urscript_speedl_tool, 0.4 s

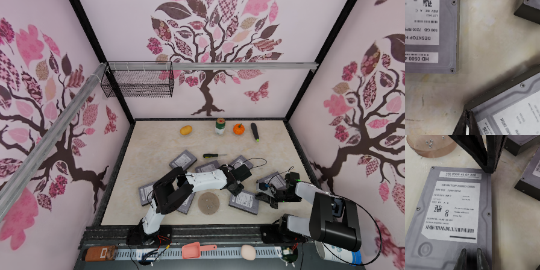R 280 842 292, -75 63 18, 24 2 97, 12. L 168 841 346, 29 92 25, 65 0 -76, 4. Camera 880, 0 77 64, 100 0 0

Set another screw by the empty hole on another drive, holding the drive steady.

speedl(in_tool([-0.001, 0.000, -0.001, 0.00, 0.00, 0.00]), a=5) # right
rq_move(221) # right
speedl(in_tool([0.003, 0.004, -0.006, 0.00, 0.01, 0.00]), a=5) # left
rq_move(201) # left
